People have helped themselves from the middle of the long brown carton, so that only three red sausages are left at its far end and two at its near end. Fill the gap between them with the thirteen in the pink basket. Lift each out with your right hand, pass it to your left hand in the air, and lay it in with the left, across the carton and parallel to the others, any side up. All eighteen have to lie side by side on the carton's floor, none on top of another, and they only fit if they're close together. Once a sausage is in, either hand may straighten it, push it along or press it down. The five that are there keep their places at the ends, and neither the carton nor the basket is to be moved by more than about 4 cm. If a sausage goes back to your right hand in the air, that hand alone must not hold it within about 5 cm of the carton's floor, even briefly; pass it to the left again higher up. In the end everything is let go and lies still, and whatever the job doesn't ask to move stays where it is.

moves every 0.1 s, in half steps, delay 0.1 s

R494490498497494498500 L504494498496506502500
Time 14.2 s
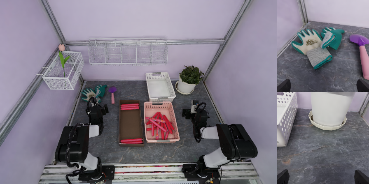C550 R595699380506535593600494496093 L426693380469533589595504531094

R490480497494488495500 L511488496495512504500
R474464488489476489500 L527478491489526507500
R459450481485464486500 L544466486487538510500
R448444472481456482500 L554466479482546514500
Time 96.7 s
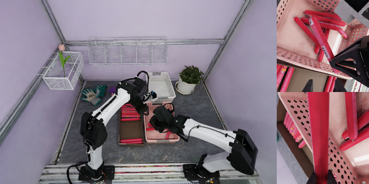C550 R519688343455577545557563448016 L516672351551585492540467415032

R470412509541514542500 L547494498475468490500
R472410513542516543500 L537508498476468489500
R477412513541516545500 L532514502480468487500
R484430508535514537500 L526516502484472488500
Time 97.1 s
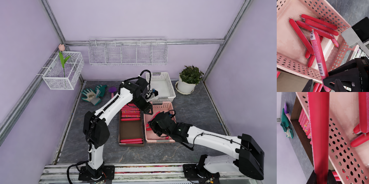C550 R517685340448563557546577456016 L521673351556582488553454429032

R489442507528512532500 L520508500489478489500
R491448505525510527500 L519492502497482488500
R494452505522508524500 L516486502500486487500
R492450504520506523500 L512484501501488488500
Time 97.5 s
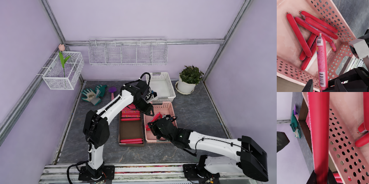C550 R517687339446557561541582460016 L523677350559580487558447437032

R491448505518506522500 L512480501505490491500
R491448505515506519500 L510484497505490491500
R492450507514506518500 L506488495503490490500
R494450508515506517500 L505490494502492491500
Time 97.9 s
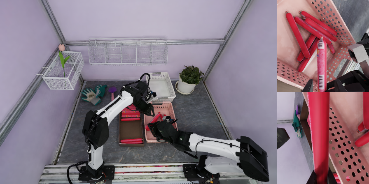C550 R516687338445555563539583461016 L523678350560579487559445441032

R495452506513506515500 L506484499506494492500
R494450508513504515500 L509480502509496492500
R494448508512504514500 L507480501511498493500
R494450508512504514500 L506480499509498495500
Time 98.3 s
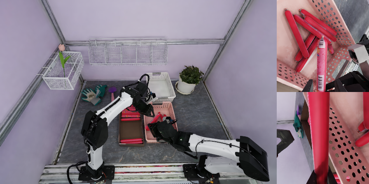C550 R516687338445554563538584462016 L523678350562578488560444443032

R494450508512504514500 L504480501509498495500
R494454508510504513500 L503482500506498495500
R495468506508502509500 L503490500
R496482505504502505500
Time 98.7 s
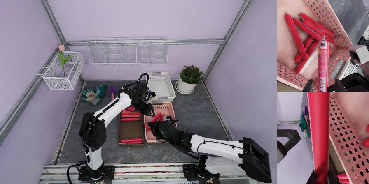C550 R516682339443549566533587465016 L523675350564576491559444441032

R496490502 L503504500
R497494500 L500506500
R497496500 L500504500
R497496500 L499504502
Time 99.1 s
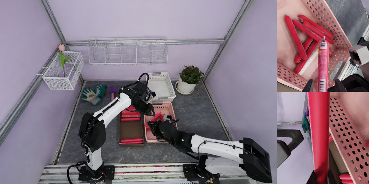C550 R516682339443548567532588465016 L524675350564576491559444441032

R497496500 L499504502
R497496500 L500504500
R497496500 L499504502
L499504502
L500504500
L500504500
L500504500
L499504502
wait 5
L510518497498504503500
L522530494496508505500
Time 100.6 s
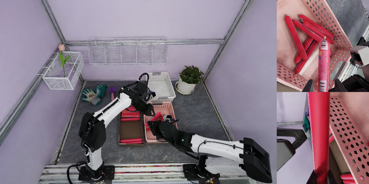C550 R516681339443547567532588465016 L524677350563577490559444442032

L532538492496512505500
L536538490499514504500
L524518496502510501500
L513502503503506500500
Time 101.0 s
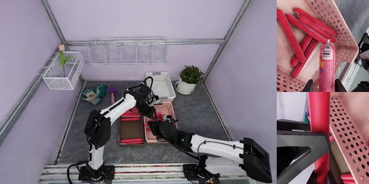C550 R516681339443547567532588465016 L528684347560578483557444440032

L507490508505502496500
L505488506
L502492504
L502492504
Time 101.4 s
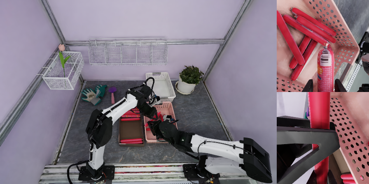C550 R516681339443547567532588465016 L529683348560578483556444439032

L502492504503500500478
L502492504503500500478
L502494504503500500487
L500496503503500500494
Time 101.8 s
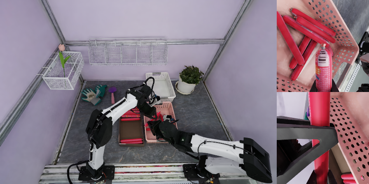C550 R516681339443547567532588465016 L529683348560578484556444439016

R500502500498498499514 L500498503503500500495
R500502500498500499512 L500498503503500500495
R504500495501496493508 L494502505504502501505
R510500490500494487500 L488504509507506501500
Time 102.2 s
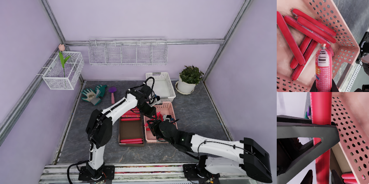C550 R515680339442547567531588465028 L529683348559579484556445438016

R527510475498484473500 L473508512510512503500
R542518459498478463500 L461514510515520507500
R552524457497472455500 L450516509518522509500
R557530463497470449500 L445516503519524512500
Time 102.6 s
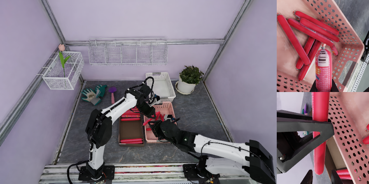C550 R519680335443553563543584468028 L525684350558581486552451430016

R551524484497468445500 L432518496519526512500
R550512501496468444500 L419522487517528514500
R552508508496468444500 L404526486517528514500
R554518502494466442500 L403524488519528512500
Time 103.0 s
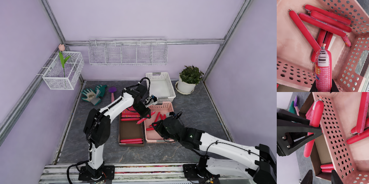C550 R524677336447564556563574475028 L516688352551585488545461420016

R558536494492464438500 L412524490520530510500
R561540490491464437500 L422526490520530510500
R563534491490464439500 L435526490520530510500
R566526493491464440500 L443524489521530509500
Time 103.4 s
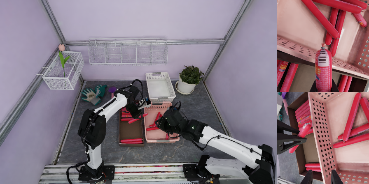C550 R530677337457577548582555485028 L504693352545589490536471411016

R574526497493464441500 L452518493524530508500
R581526497491464443500 L457512494524528508500
R580524499490464441500 L462510496524528508500
R572522498490466444500 L465508496521526509500
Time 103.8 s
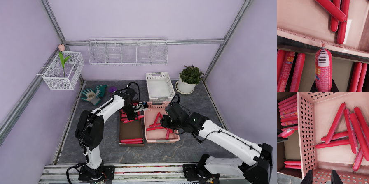C550 R539678339470586542594534497028 L498696352540591494524483404016

R553520493492472455500 L474506495515520507500
R555520492492474455500 L477504494515518507500
R554518496492478455500 L477504490515518507500
R548514500494482459500 L479504488512514507500
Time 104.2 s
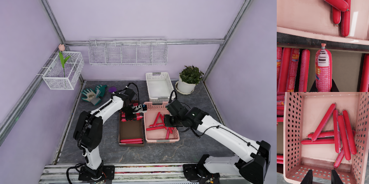C550 R544678339480591536598518509028 L496697353537593498514492401016

R547514501495482458500 L481502488509512505500
R547514498495480458500 L484502488508510503500
R546512500495482458500 L484504485505508504500
R543512500494478452500 L487502485503504502500
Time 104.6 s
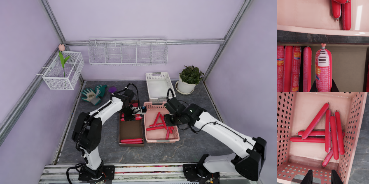C550 R547678340490593535598503518028 L494698353534594500508498400016

R543512500494476449500 L489500484
R537512501494478452500 L492498484
R530512498495480458500 L492498484
R525510494495486468500 L494498485
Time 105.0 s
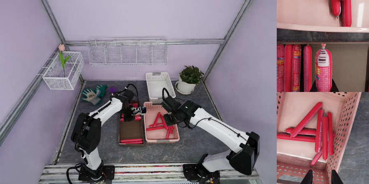C550 R549678342503594534595487528028 L494698353534594502507499400016

R525508494496492476500 L492498484
R525508494496496482500 L495498486
R523508493497498485500 L497500490
R521508493495498486500 L498502493
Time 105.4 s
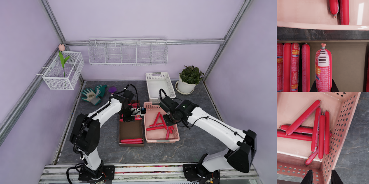C550 R550678342506594534594483530028 L493697352534594502507500400016

R519508492495498486500 L499502494
R515508494496500489500 L498500496
R511506496496500492500 L500500497
R507504498
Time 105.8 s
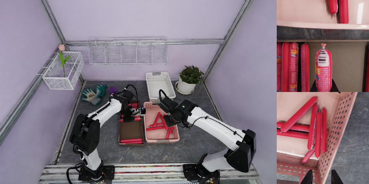C550 R552679341511594532593479531028 L493698351534594501507499400016

hold
hold
hold
hold
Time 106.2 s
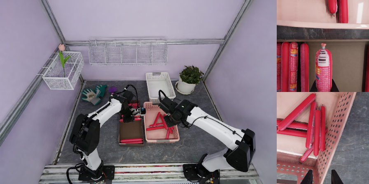C550 R552679341512594531592478532028 L493698351534594501507499400016

hold
R490504503499506504500 L501508508
R484508505498512509500 L502518517499500502500
R473516512493524515500 L502538530499500504500
R465524516490534523500 L502560540
R458528521489544530500 L502578540501498506500
R456530521489548534500 L502580537
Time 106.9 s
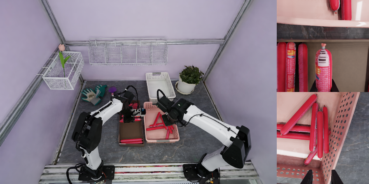C550 R548683343510596526597484520028 L493705353532595499507496400016

R456528524487552536500 L500570523505500504500
R455526526489552537500 L496562512
R453526524489552537500 L495544509
R453526524487552536500 L495532509
